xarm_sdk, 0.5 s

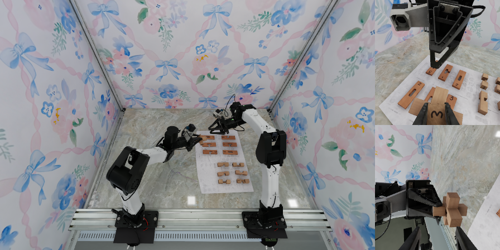R 409 -68 180, -16 92 -36, 14 -34 -93, 40. L 373 0 156, 41 -88 -23, -90 -43 7, 18. Camera -123 67 879, 63 0 -78, 0 -100 1
right.set_servo_cartesian([409.4, -68.0, 180.5, -111.1, -4.1, 11.6])
right.set_gripper_position(370)
left.set_servo_cartesian([372.8, -0.2, 156.0, 162.2, -76.2, -46.9])
left.set_gripper_position(161)

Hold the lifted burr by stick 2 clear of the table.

right.set_servo_cartesian([409.7, -68.1, 180.4, -111.2, -4.3, 11.6])
right.set_gripper_position(375)
left.set_servo_cartesian([364.5, -5.6, 179.3, 182.4, -81.6, -69.6])
left.set_gripper_position(43)
